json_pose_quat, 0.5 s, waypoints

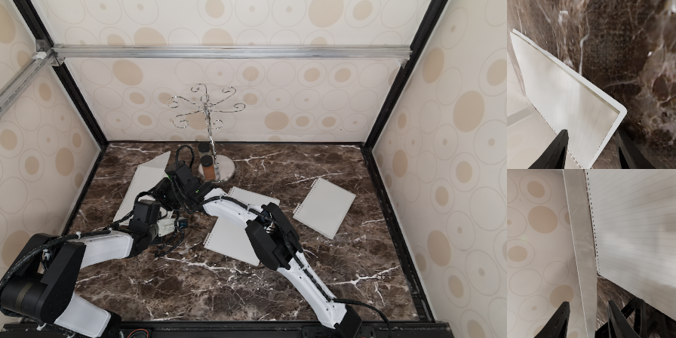R 398 251 113, 27 82 -50, -18 -47 -86, 39. L 348 256 29, 65 12 -75, -74 -10 -66, 49. Camera -124 -57 886, 64 -2 -77, -1 -100 1
{"right": {"position": [0.398, 0.251, 0.113], "rotation": [0.493, -0.855, 0.145, -0.072], "gripper": 0.039}, "left": {"position": [0.348, 0.256, 0.029], "rotation": [0.275, -0.709, 0.610, -0.224], "gripper": 0.049}}

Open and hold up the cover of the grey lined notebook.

{"right": {"gripper": 0.040}, "left": {"position": [0.350, 0.256, 0.030], "rotation": [0.277, -0.707, 0.610, -0.226], "gripper": 0.050}}
